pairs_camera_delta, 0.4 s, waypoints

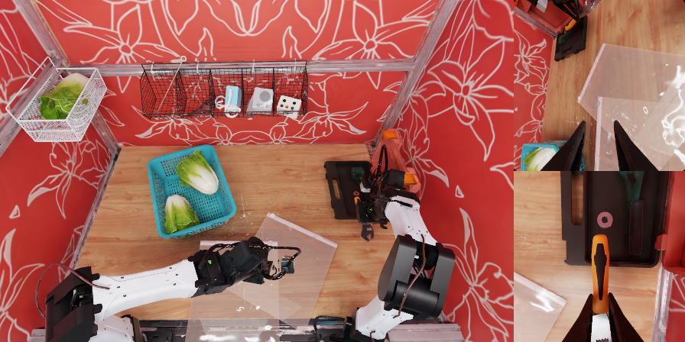R 357 151 918, -2 31 95, 100 -2 3, 21. L 32 239 783, 54 3 84, 4 100 -7, 39. Camera 913, -1 -61 -79

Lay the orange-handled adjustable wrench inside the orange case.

R: position x=+5 y=-106 z=+99 rotation rx=+3.3 ry=-0.5 rz=-2.4 grip=-21 | L: position x=+0 y=+0 z=+0 rotation rx=+0.0 ry=+0.1 rz=+0.0 grip=+1
